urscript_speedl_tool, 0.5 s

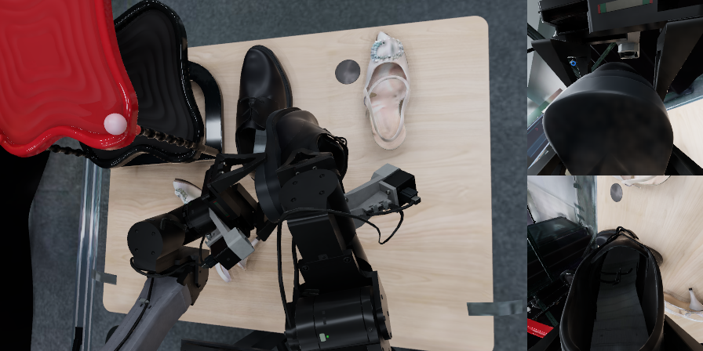R -147 583 55, -36 73 58, 8 64 -76, 77. L -200 601 55, 92 -9 37, 31 72 -61, 82. Camera 867, -34 94 10, 94 34 0

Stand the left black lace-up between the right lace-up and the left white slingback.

speedl(in_tool([0.000, 0.000, 0.000, 0.00, 0.00, 0.00]), a=5) # right
rq_move(154) # right
speedl(in_tool([0.020, 0.017, -0.050, -0.12, 0.04, -0.19]), a=5) # left
rq_move(0) # left
